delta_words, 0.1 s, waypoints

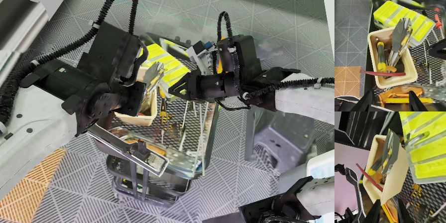R 89 509 334, -74 63 23, 67 67 31, 24. L -32 454 282, 19 82 54, 96 -5 -27, 52. Camera 639, 12 88 47, 99 -13 0

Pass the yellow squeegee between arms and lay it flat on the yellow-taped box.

R right 19 up 41 away 22 tipaway 8 tipleft 2 open 13 L right 19 away 8 tipaway 4 cw 9 tipright 3 open 1
